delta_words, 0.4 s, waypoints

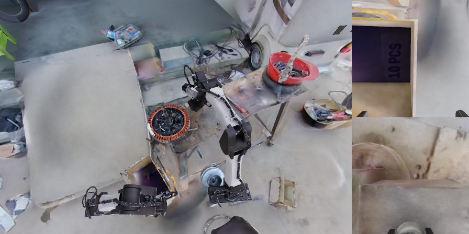R 81 781 533, -23 95 20, 73 3 68, 25. L -127 1134 89, 24 96 17, 59 -1 -81, 74. Camera 1529, -2 86 52, 100 2 0

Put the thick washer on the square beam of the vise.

R left 7 down 7 away 9 tipaway 2 cw 1 close 5 L right 0 tipaway 0 close 1
